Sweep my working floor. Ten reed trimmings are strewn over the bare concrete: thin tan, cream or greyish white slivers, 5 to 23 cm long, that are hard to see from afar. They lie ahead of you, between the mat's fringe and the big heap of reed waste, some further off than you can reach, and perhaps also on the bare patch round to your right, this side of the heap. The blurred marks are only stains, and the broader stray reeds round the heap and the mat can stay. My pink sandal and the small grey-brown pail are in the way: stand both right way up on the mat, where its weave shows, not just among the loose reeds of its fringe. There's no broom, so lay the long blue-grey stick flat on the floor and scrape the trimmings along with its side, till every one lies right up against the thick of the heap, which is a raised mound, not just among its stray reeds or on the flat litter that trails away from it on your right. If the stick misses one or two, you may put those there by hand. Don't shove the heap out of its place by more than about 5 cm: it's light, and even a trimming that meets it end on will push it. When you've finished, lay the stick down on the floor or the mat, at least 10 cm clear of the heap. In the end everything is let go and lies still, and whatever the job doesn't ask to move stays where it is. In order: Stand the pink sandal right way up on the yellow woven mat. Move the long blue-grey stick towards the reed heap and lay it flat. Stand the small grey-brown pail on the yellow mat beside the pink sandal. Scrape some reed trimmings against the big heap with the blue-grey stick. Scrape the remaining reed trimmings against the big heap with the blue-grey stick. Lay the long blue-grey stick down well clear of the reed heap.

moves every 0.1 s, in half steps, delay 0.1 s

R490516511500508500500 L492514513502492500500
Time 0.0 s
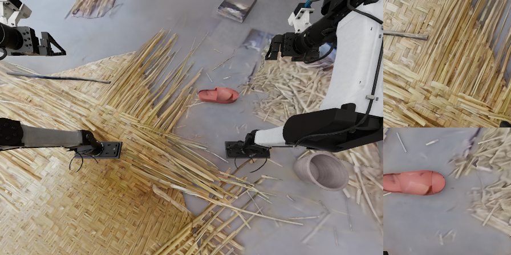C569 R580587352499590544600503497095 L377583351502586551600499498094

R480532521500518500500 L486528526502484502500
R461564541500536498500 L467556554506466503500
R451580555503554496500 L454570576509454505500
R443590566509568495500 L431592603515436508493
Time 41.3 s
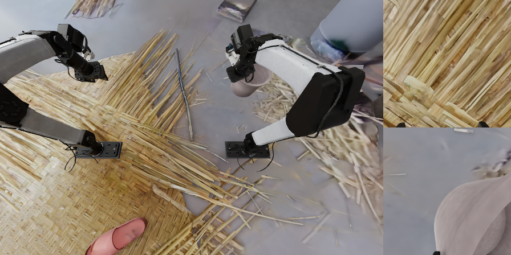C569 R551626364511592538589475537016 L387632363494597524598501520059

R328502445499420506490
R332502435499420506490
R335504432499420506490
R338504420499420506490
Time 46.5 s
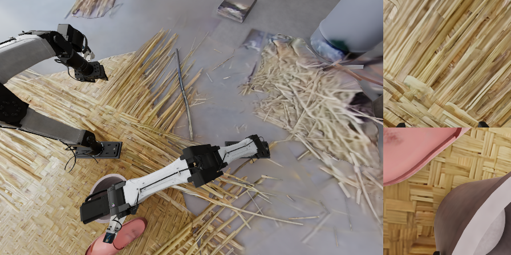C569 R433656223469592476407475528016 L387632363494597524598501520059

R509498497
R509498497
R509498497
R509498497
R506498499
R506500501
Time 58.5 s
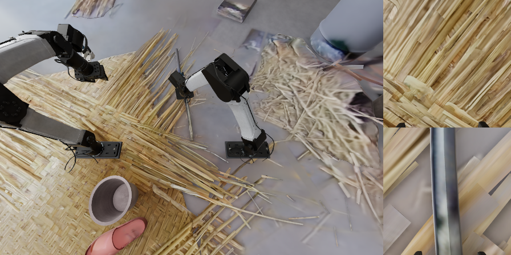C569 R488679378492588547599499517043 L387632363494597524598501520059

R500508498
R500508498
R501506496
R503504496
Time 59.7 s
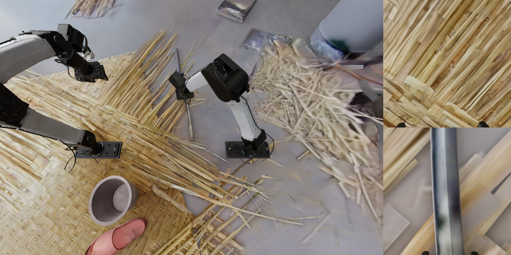C569 R488680378492588547599500517033 L387632363494597524598501520059

R500498500500500498468
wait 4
R505498505
R511502510
R521506520500502500490
R532508529
R548508542
R563508552500504500490
R571508554500506498490
R569512549
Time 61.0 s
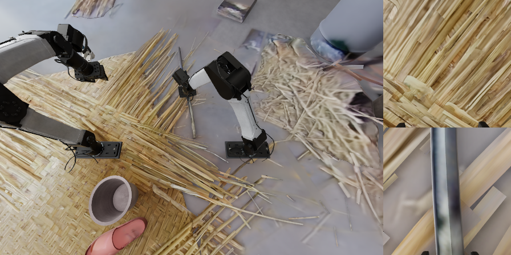C569 R493680383492588547599501516033 L387632363494597524598501520059

R570516545
R568518543500502498490
R572520542
R577524540500504498490
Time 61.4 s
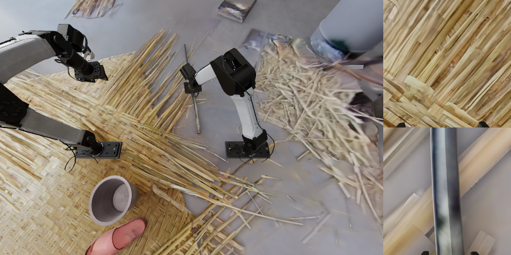C569 R501680390492588547599501515033 L387632363494597524598501520059

R583528539
R584528535501504496490
R590528534499506494490
R601526538499506494490
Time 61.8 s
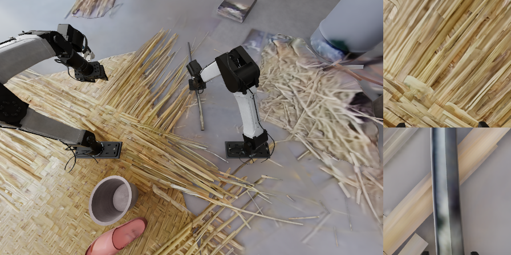C569 R507680395491588547599503514033 L387632363494597524598501520059

R615526540499508494490
R625522542499508494490
R630528538499512492490
R630524536499508492490
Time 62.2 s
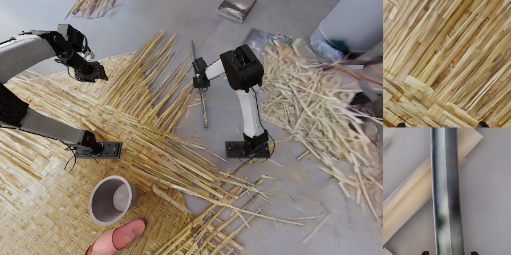C569 R514680399490588547599504513033 L387632363494597524598501520059

R646520539500512490490
R652522540499510492490
R638524526500512490490
R598526509497506491490
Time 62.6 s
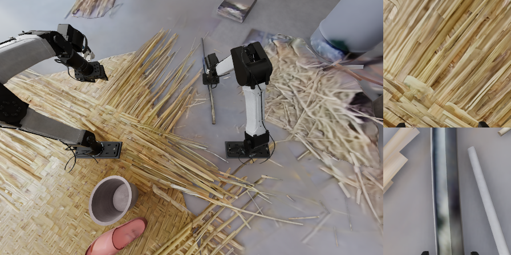C569 R531680406493587548600504507033 L387632363494597524598501520059

R577528502497502491490
R585528503497504493490
R599526503497506493490
R607522503497508491490
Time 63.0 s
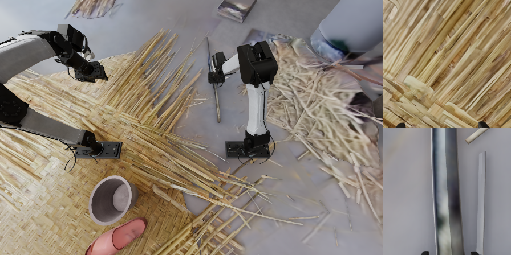C569 R538680408493587549600504507033 L387632363494597524598501520059

R606520498497508491490
R602522494495508491490
R598522493495508491490
R597526491495508491490
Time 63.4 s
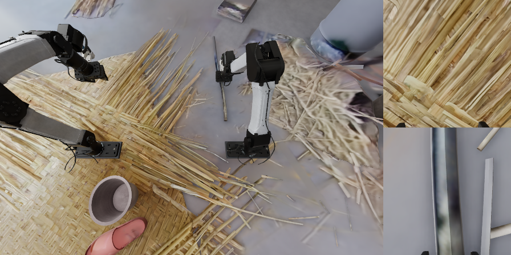C569 R550680410494587549600504505033 L387632363494597524598501520059

R599528489495510491490
R597524487495510491490
R616522486495512491490
R624520483495512493490
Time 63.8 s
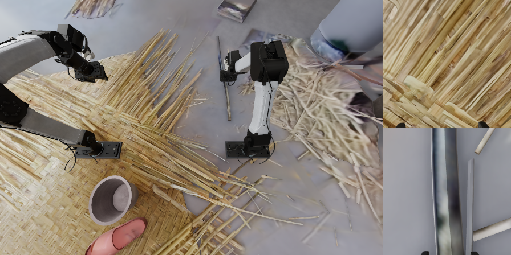C569 R557680411495587550600504504033 L387632363494597524598501520059

R616520482495514493490
R591518478493512493490
R572522479493508493490
R570520477493510495490
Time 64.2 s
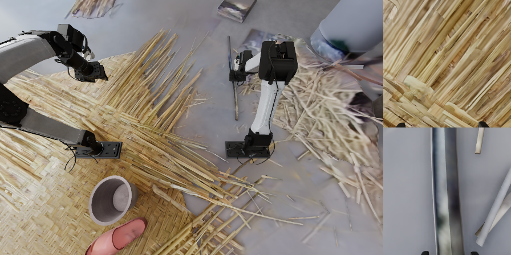C569 R572680412498586550600503498033 L387632363494597524598501520059

R577524476495512495490
R583526474495514495490
R585528473493516495490
R584532471493516495490
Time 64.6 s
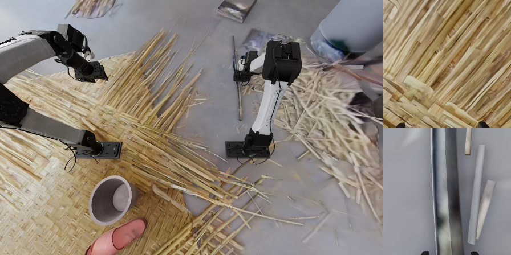C569 R580680411499586551600504496033 L387632363494597524598501520059

R584530469493516495490
R588530465491518493490
R593526462491518493490
R596522458489520492490
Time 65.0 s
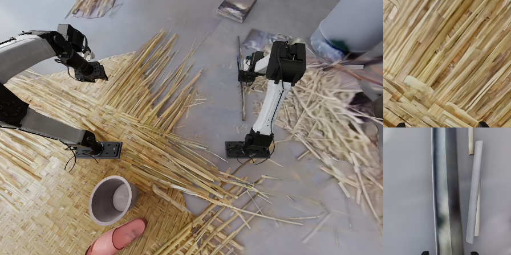C569 R587680411499586552600505493033 L387632363494597524598501520059

R594520458489520492490
R590524457489520492490
R584526454489518492490
R580530454491518495490
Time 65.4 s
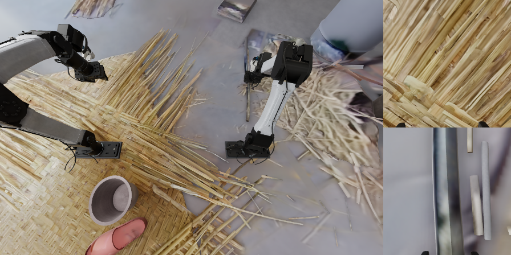C569 R597680409503586551599504488033 L387632363494597524598501520059

R577532449491518495490
R574536441491518495490
R567536434489518494490
R565534423487520494490
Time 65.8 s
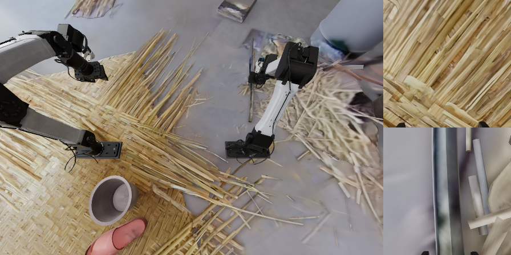C569 R604680407504585553599505484033 L387632363494597524598501520059

R562534425485520494490
R561530418483520493490
R555524418481520493490
R549524417481520495490
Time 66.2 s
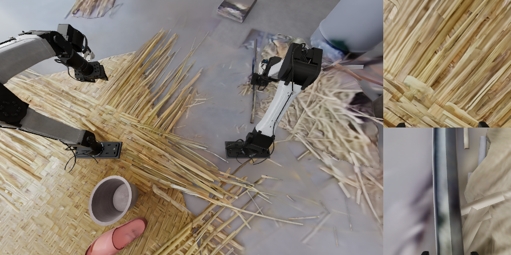C569 R608680405506583555598505481033 L387632363494597524598501520059

R542522424481518495490
R535524431480516497490
R531528434482516497490
R529528432482516499490
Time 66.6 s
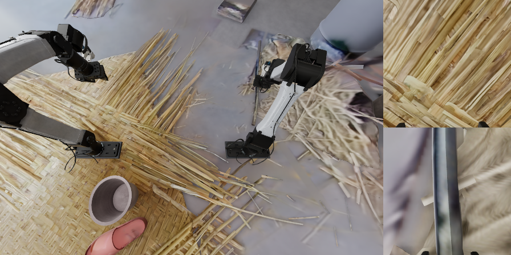C569 R612680401509583554597504478033 L387632363494597524598501520059

R531528430482516499490
R529528430482516499490
R529528430480516499490
R529528430480516499490
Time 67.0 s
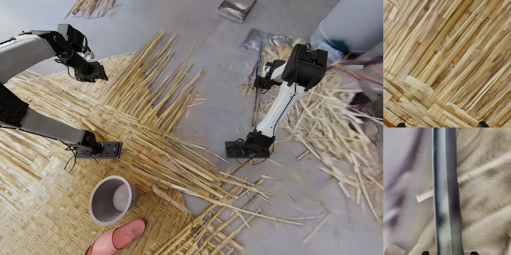C569 R613680400510583555597504476033 L387632363494597524598501520059

R527528431480514499490
R527528431478514499490
R527528433478514499490
R500500500500500500490
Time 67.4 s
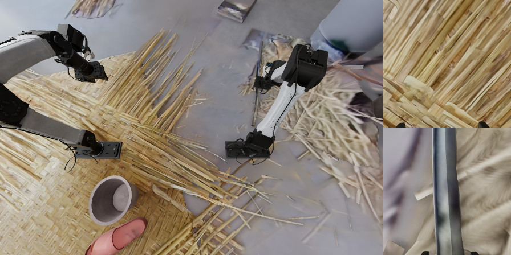C569 R613680399510583555597504476033 L387632363494597524598501520059

hold
hold
R503502496
R503502496
R503502496
R503502496
R501502496
R501502496
R501502496
R501502496
R501502496
R501502496
R501502496
R501502496
R501502496
R501502496
R501502496
R501502496
R501502496
R501502496
hold
R501502496
R501502496
R501502496
R501502496
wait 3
R490484500
R477466503500498498490
R460434508503498494490
R445404514505496493490
R439376515509496493490
R440354519517494495490
